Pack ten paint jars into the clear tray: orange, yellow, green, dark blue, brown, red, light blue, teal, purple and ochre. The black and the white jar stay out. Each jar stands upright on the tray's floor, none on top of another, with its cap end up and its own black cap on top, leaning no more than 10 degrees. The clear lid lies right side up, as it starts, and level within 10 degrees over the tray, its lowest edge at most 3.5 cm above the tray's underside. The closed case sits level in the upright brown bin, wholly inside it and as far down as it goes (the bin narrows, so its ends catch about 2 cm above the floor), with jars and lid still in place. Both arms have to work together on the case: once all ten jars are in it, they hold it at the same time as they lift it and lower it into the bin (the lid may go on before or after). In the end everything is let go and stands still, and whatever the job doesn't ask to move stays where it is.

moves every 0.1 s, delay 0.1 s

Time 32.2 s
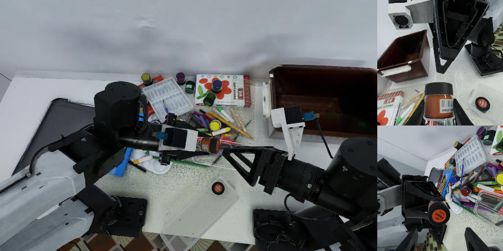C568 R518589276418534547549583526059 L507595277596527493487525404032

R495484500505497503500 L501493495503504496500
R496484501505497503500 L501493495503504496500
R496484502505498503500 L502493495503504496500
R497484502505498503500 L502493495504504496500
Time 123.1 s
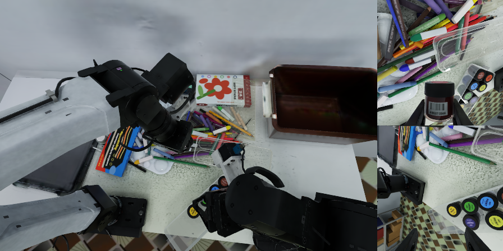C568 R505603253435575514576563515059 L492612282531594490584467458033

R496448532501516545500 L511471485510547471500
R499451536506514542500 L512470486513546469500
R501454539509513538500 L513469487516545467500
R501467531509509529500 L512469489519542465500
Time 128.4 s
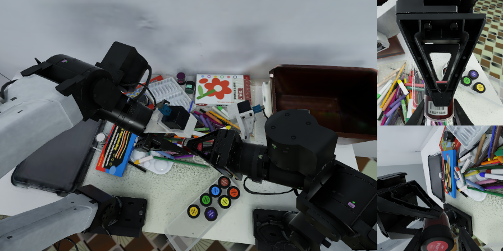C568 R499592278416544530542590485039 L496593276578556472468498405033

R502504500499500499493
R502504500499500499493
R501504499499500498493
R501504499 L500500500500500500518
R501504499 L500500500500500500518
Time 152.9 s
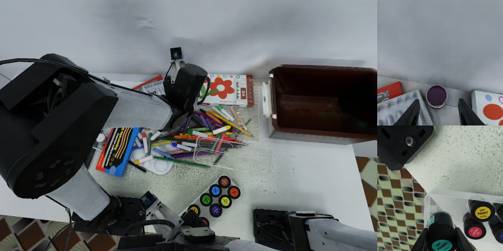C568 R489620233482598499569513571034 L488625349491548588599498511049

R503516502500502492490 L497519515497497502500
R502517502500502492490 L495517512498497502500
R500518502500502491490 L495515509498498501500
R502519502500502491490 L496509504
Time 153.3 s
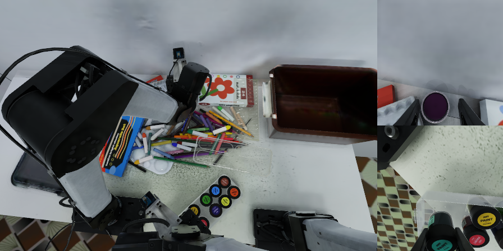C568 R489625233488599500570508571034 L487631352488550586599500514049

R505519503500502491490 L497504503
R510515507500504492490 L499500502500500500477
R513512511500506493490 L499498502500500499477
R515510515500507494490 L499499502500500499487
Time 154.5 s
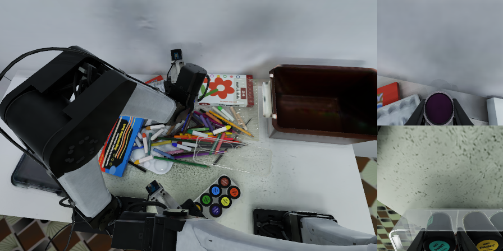C568 R490632239497600500576502565040 L486628351489550586599498514033

R516508502500502494500 L519479476489509472500
R516500501500501498500 L520486468481509466500
R515491500500501502500 L520488460475510461500
R509480503500502511500 L518484454472508459500
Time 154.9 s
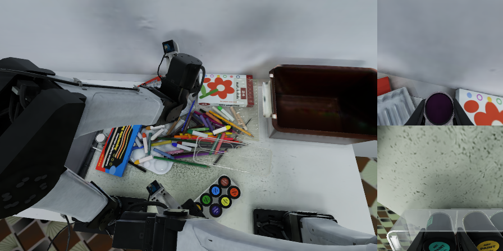C568 R491632239497600500576502565040 L491619346507556582596474510033

R502470506500503518500 L518481449470507457500
R497467518501508525520 L519483441467507457500
R494468529501513529520 L517485436463507458500
R498465540502517534512 L515485431461507459500
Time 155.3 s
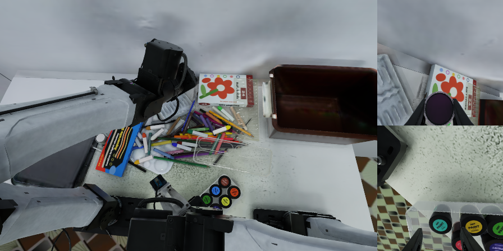C568 R491622242477597502577517562053 L495610335536565567578440517033

R498459546504518538500 L515482428459506460500
R501453547507518541500 L514481424457507461500
R503449547510518542500 L513480422456507462500
R510449544514516541500 L509479420455508464500
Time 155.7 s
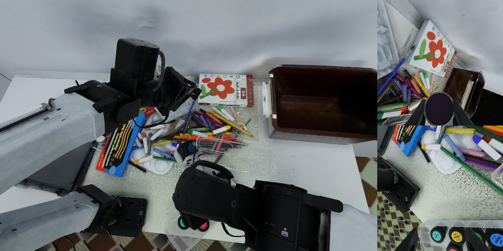C568 R494607260440577520576548544059 L498602316565564541548423543033

R515448543517516541500 L507478418453509465500
R521450539520515538500 L504477424456509468500
R525451534523515535500 L502477429459509471500
R521457526520512527500 L500482443469508477500
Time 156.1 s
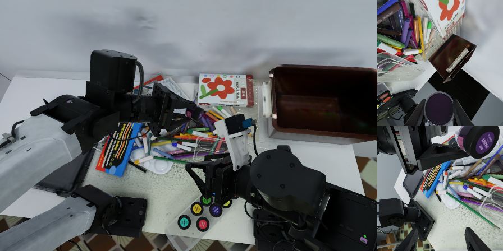C568 R502594273424548543564566539059 L498597299582554520528432567033

R516463519517509520500 L498485456478507482500
R503477515508504509500 L499489471486505488500
R493494511501500501500 L500493480492505492500
R490503507498498497500 L501495485495504494500
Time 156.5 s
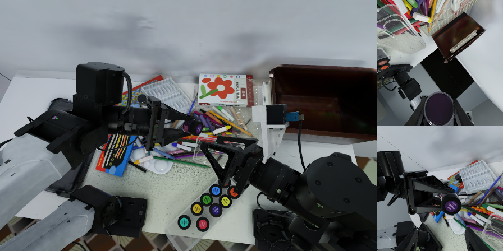C568 R507586280424529558557572540059 L498593290590543509520442579033

R490500505499497498500 L501497487496504495500
R494491502502497502500 L500498488497504496500
R495487501504497504500 L500497488498504496500
R496486501504498504500 L500497489498504496500
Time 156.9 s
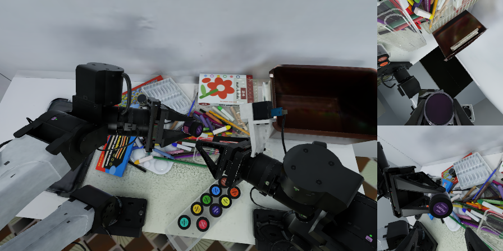C568 R506589281425535556561570537059 L498593289590543508520443580033

R496487501504498504500 L500497489498504496500
R497487501504498504500 L500497489498504496500
R497488500504498503500 L500497489498504496500
R497488500504498503500 L500497489498504496500
R497488500504498503500 L500497489498504496500
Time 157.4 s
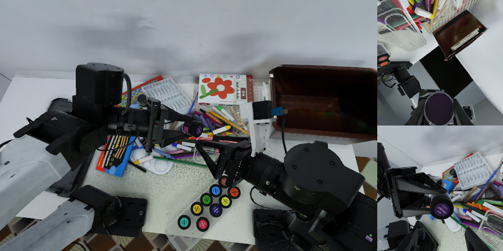C568 R506589281425535556560571537059 L498593289590542508520443580033

R497488501504498503500 L501498490498503497500
R497488501504498503500 L501499493499503498500
R497489500504499503500 L501500496
R498490500503499503500 L500500498
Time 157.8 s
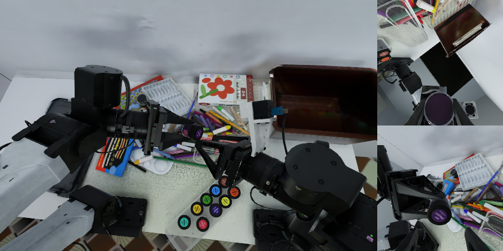C568 R505588281424534556560570538059 L498592287591540505520444580033

R498491501503499503500
R499491501503499503500
R498491501503499503500
R498492500503499503500
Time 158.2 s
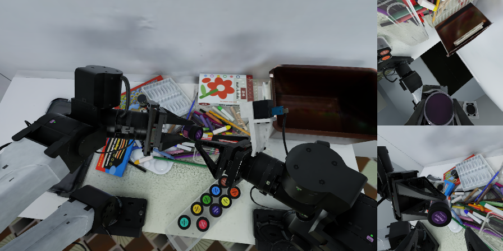C568 R505588281424533556559570539059 L498592287592540504520444581033

R498492500503499503500
R498492500502499502500
R499493500502499502500
R499493500502499502500
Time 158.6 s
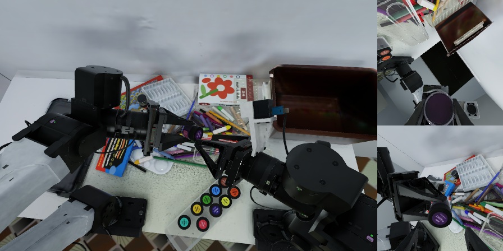C568 R505587281424533556559571539059 L498592287592540504521444580033

R498494500502499502500
R498494500502499502500
R499494500502499502500
R499494500502499502500
R499494500502499502500
R497494502501499501500
R496493504501500499500 L500500499
R492496507499499497500
R490500509497499495500
R489504509496499495500
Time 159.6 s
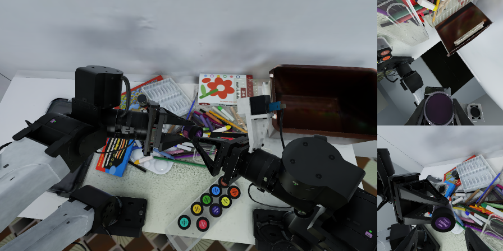C568 R504587282425535555561570538059 L498592287592540504521444580033

R488505508496499495500
R491505506497499496500
R493504505498499497500
R496500502499499499466
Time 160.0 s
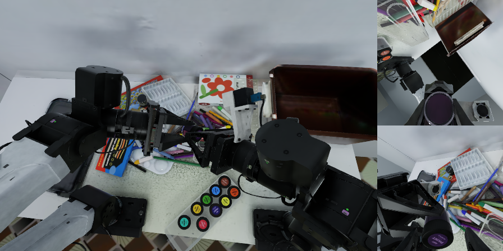C568 R500591285428545553566567533059 L498592287592540504521444580033

R497499501500499500466
R499497500501499500481
R501501501500501499493
R501501501500500499493
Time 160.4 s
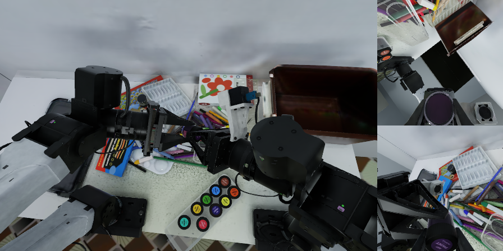C568 R499590285427545551565568534034 L498592286592540504521444580033

R501501501500500499493
R502501501 L500501500500500500518
L500501500500500500518
L500501500500500500512
R500499502
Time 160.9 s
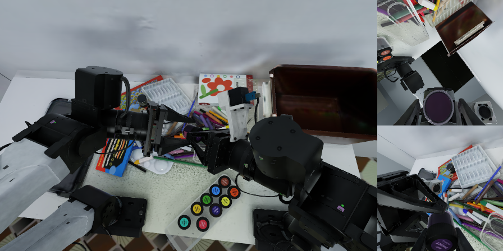C568 R499591285427546551566567534034 L498592286592540504521444580049

R502500500 L496501500501498500500
R504501499 L492501499502496499500
R508499495502501502490 L482497499508491497500
R512497491502501503490 L474492500513487496500
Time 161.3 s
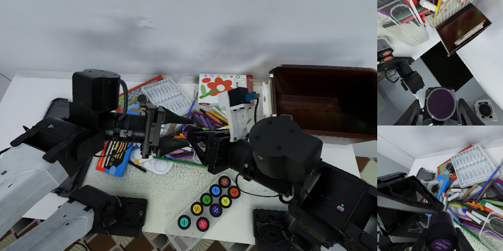C568 R500590285427546551566567534033 L495593285592539508518442580049

R506506481496498497490 L472488504520486498500
R498518473489495490490 L474487506523486500500
R486530457482488480490 L480497509524491509500
R480531444480483475490 L484508513524494517500
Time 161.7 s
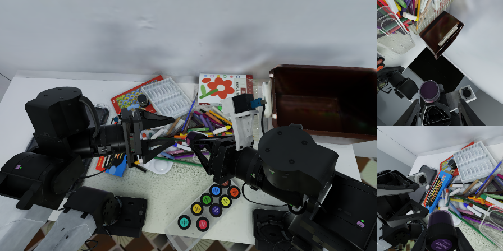C568 R499592277426552543567565536033 L487587285590531530505424564049

R483534434481480470490 L487515516526499526500
R492539429482480467490 L487515518529502532500
R504541427487480464490 L486513518531507537500
R512542428491481463490 L485513517532510539500
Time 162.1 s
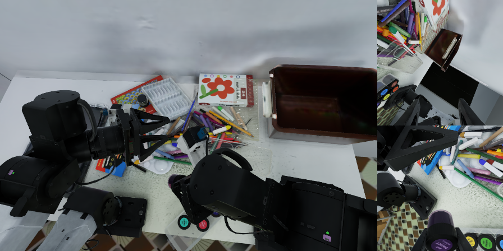C568 R490600257437576515573552544033 L484592288583543536522416550049

R519540435496482465490 L482514515532513541500
R522537442499483468490 L480515513531516543500
R518529461501488476490 L478514511530520545500
R512522474502492482490 L476512510528522546500
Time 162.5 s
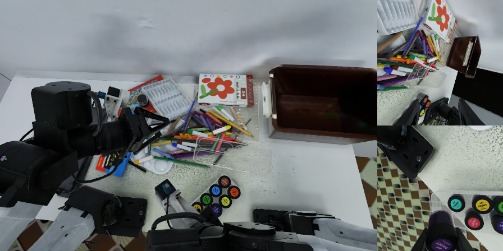C568 R491612234464593498573530562033 L481596290569561539557421522049

R506517490503498487490 L473511509526526547500
R502515498503501489490 L471510507525528547500
R503512501503502491490 L471507507522530546500
R505510502502502493490 L472504505520532545500
